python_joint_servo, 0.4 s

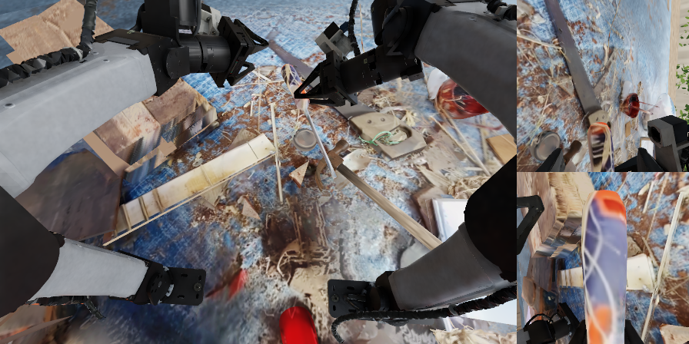R joints 6 107 87 -57 -50 3, 375 -59 185, 7 78 -63, 21 -63 -75, 25. L joints -13 96 72 -12 31 -57, 440 40 223, 56 -65 -50, 16 -51 84, 54. Camera 51 -4 567, 37 6 -93, 7 -100 -4
right.servo_j([0.104, 1.861, 1.526, -0.990, -0.868, 0.050])
right.gripper.move(0.025)
left.servo_j([-0.230, 1.669, 1.258, -0.215, 0.538, -1.002])
left.gripper.move(0.054)

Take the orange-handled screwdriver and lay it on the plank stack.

right.servo_j([0.169, 1.811, 1.410, -0.643, -0.947, 0.407])
right.gripper.move(0.000)
left.servo_j([-0.230, 1.669, 1.258, -0.213, 0.538, -1.002])
